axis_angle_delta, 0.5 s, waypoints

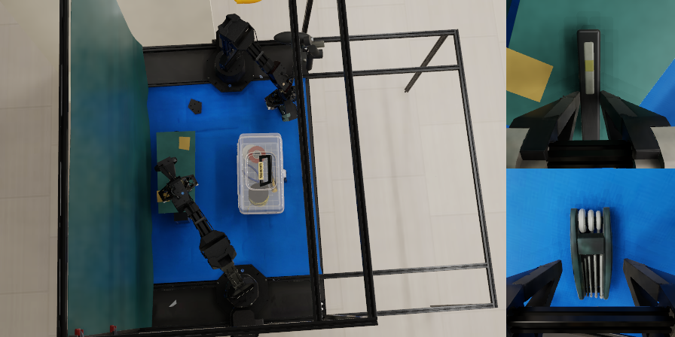R -210 -298 31, 0 0 -100, 95 32 0, 61. L 225 64 108, 6 -12 -99, -91 -42 0, 19. Camera -38 548 2556, -1 -22 -98, -100 6 0

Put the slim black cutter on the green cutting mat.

right position: 0.4 -0.5 -1.7; rotation: -0.43 -0.78 0.45 1.1; gripper: 1.9
left position: 0.3 0.4 -1.6; rotation: 0.67 0.66 0.33 1.4; gripper: 3.1
